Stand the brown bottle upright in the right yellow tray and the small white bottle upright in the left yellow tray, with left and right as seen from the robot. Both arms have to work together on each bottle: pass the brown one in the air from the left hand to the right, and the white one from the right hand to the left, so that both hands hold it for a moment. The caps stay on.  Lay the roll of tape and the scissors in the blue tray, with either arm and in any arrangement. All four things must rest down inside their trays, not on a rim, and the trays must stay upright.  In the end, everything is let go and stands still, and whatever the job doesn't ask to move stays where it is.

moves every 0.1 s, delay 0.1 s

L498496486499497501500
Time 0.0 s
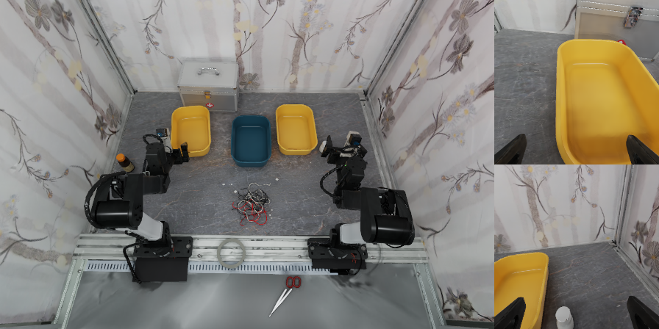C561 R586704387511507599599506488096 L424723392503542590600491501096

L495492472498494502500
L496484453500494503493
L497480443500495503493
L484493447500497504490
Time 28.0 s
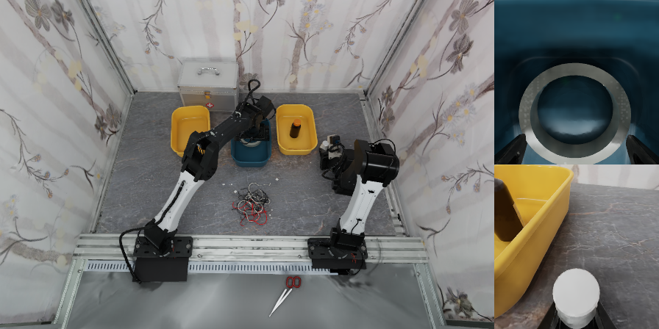C561 R580742400479538590597500523030 L502738410501596528600499500096

R498496491499497500490 L497493499502500502500
R496491483499494500490 L496484500505500502500
R494476470500487500490 L498461499509503501500
R492461461501480499490 L501438498514507500500
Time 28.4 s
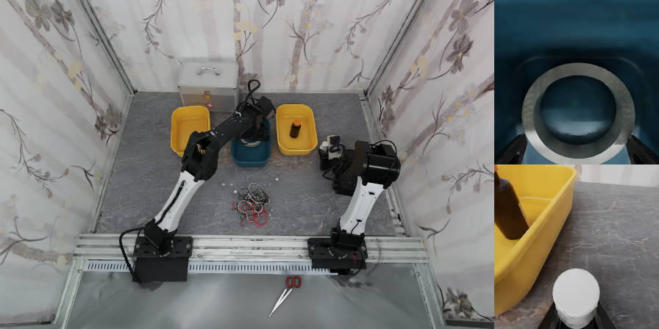C561 R579741398476540589597502525030 L501738409499596528600501500096

R492447459503473499490 L503427486518519493494
R488443457503468499490 L505427475520531487494
R469461457498466500490 L503441466520538484491
R452476459494466502490 L509451472520540480494
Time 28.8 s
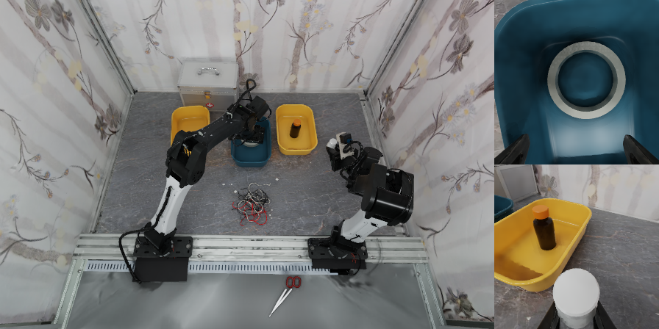C561 R581720389461533586590495542030 L496725401506593535599500483089

R434493462491467503490 L511462474520541479492
R428500464491469503490 L509467474519541479495
R427500468494470502490 L506465473519541478492
R430496472497472501490 L507461472520542477494
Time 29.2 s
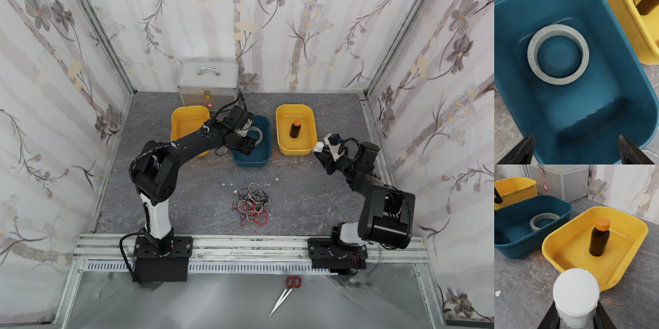C561 R559715379434538565570501571030 L493719387536586537583488445078

R431492475500472501490 L507459469521543477492
R431489476502472501490 L506460466522543478495
R432488477503472501490 L503462462522544478492
R433490478502472501490 L501463460521544478494
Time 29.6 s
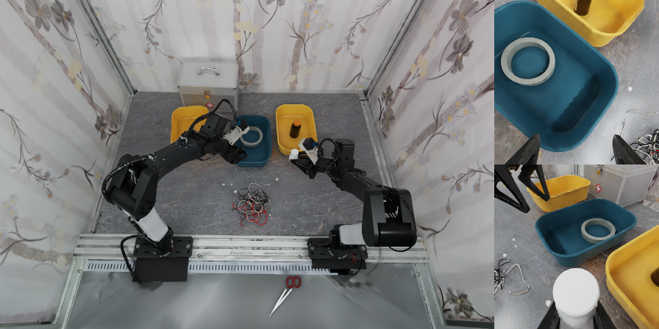C561 R536714372418539542546501589030 L490713377562573529555485418068

R434493478501472501490 L499464458521543479491
R434493477501472501490 L497465456521542480494
R439493478501475502490 L495470456518537482493
R445493480501477502490 L493475457515533484495
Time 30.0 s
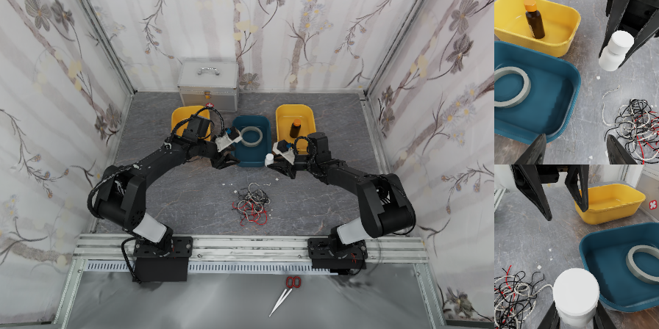C561 R516712366410539519521501598029 L487707370578560516526492404058

R459495485500482502490 L493482464509524488495
R469496488500486502490 L493487470504516492500
R483497492500491501490 L496490477501510494500
R492498493500494501490 L499490483501507494500
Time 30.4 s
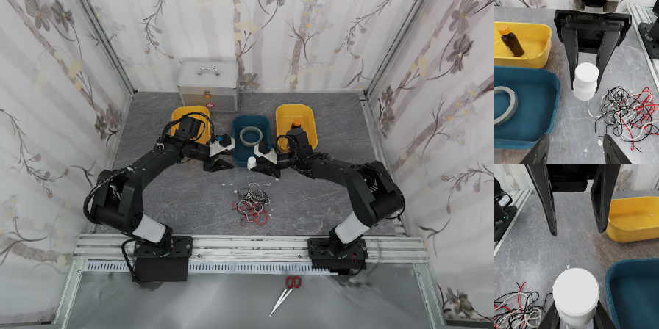C561 R501711362408539503504501600029 L484705363584554503505498400053

R497498496500496501490 L501489487501505494500
R499499496500496501490 L501489489502504494500
R498498497501496502490 L501489490502504494500
R498498497501496502490 L501489491502503494500
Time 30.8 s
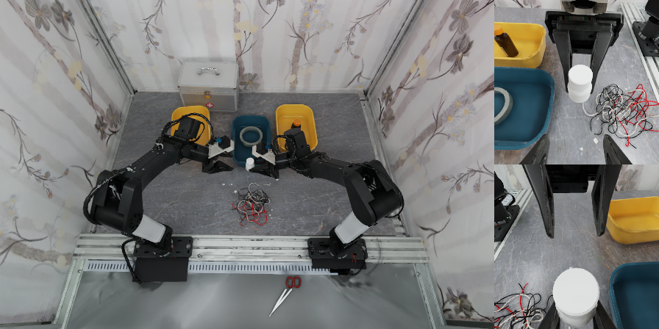C561 R501711362408539502503502600029 L484704361585553501503498400053

R498498498501497502490 L501490492501503495500
R499498498 L501494495500502497500
L501498498
hold
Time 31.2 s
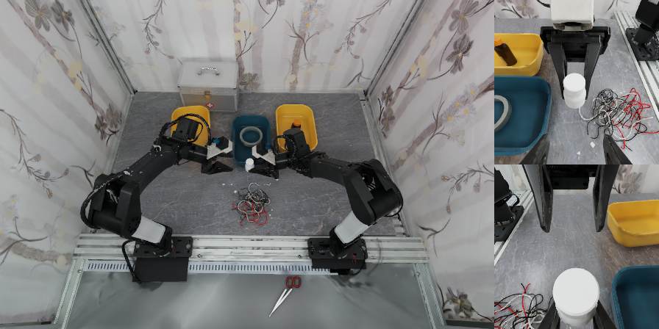C561 R500711361407538500500501600029 L484702359587549500500499400053

hold
hold
hold
L508504503499497501500
L517508506497495502500
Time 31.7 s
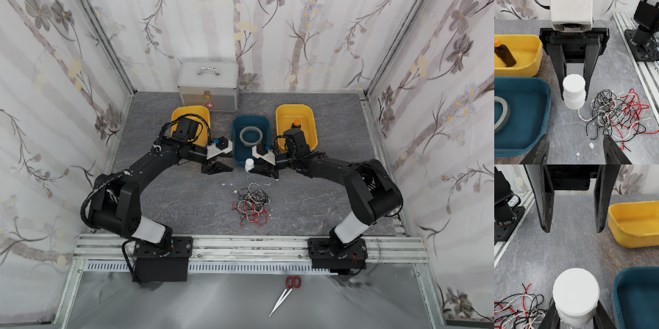C561 R500711361407537499500501600029 L484702359587549500500498400053

L529511508498495502500
L539513509499496502500
L535514510501497501500
L528512510502497501500
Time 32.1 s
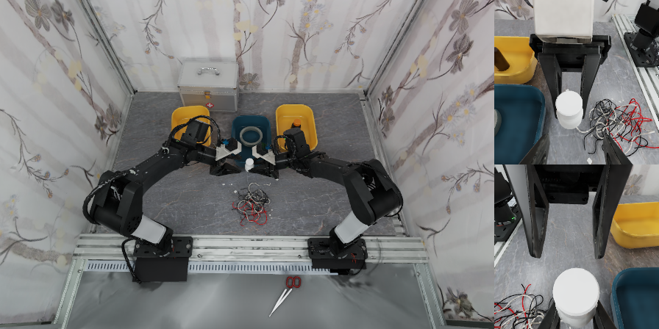C561 R500711361407537500500501600029 L494704358587549497499496400053

L519507510503497500500
L515504509503498500500
L510504508503498501500
L506505507502498501500
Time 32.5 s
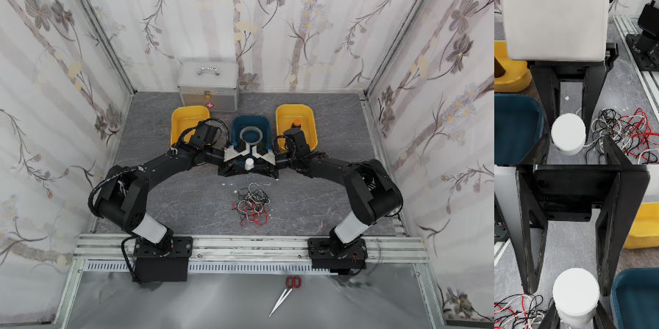C561 R500711361407537500500501600029 L498705359587548498499497400053

L505504507502497501500
L504504507501497501500
L504504506501497502500
L504505505501498502500
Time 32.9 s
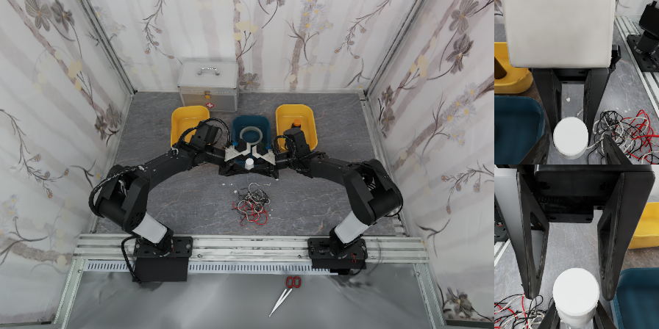C561 R500711361407537500500501600029 L499705359588548499499498400053

L503505504
L502503504
L501500503
hold
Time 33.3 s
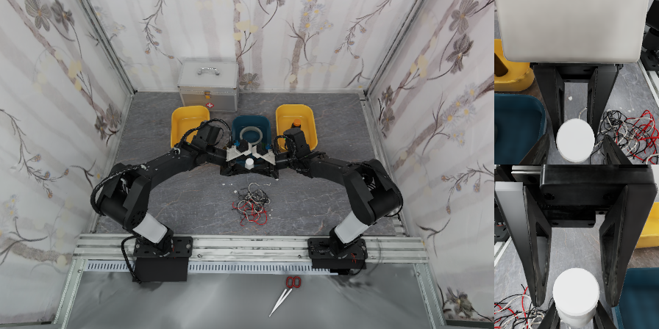C561 R500711361407537500500501600029 L499707360587550500501499400053

hold
hold
hold
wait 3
L500499500500500500460
